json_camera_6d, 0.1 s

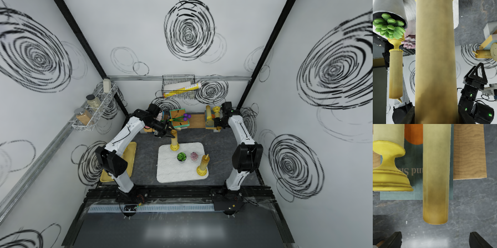R 260 6 872, 2 23 97, 100 4 -3, 74. L -79 63 719, 79 46 40, 17 -79 58, 40. Camera 885, 0 -63 -78
{"right": {"position": [0.260, 0.006, 0.872], "rotation": [0.046, -0.971, 0.233, 0.999, 0.040, -0.032], "gripper": 0.074}, "left": {"position": [-0.079, 0.063, 0.719], "rotation": [-0.592, 0.392, 0.705, 0.169, -0.795, 0.583], "gripper": 0.040}}

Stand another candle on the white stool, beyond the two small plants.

{"right": {"position": [0.260, 0.006, 0.872], "rotation": [0.046, -0.972, 0.232, 0.999, 0.040, -0.032], "gripper": 0.074}, "left": {"position": [-0.081, 0.066, 0.709], "rotation": [-0.570, 0.435, 0.697, 0.168, -0.769, 0.617], "gripper": 0.024}}
